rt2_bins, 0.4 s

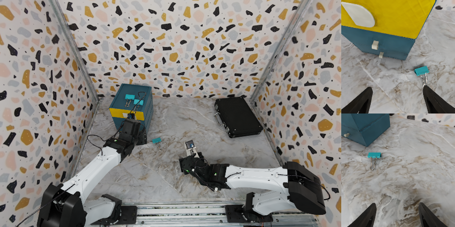R 227 -28 126, 78 27 -57, 33 -94 1, 61. L 325 226 166, 72 0 -69, 5 -100 6, 74. Camera -147 76 874, 66 -3 -75, -1 -100 3

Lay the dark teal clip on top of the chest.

0 128 128 128 128 128 128 82 128 88 112 122 150 146 45
